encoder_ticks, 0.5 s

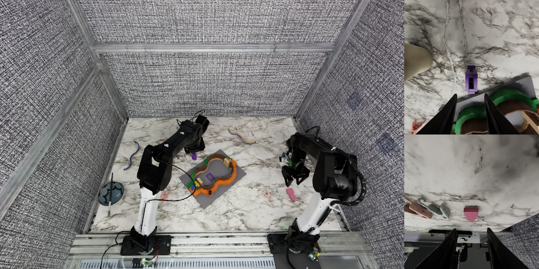R joints -9 109 74 -78 8 -18, 242 -364 62, -39 -6 -92, 17 -99 0, 49. L joints -27 123 105 -60 -10 -42, 423 116 88, 25 6 -97, 26 -97 0, 45. Camera -127 75 880, 64 -1 -77, -1 -100 0
1941,3284,2895,1161,2136,1842,49,1736,3453,3243,1361,1936,1571,45

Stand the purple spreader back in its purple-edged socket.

1941,3284,2895,1161,2136,1842,50,1742,3488,3212,1428,1935,1575,46
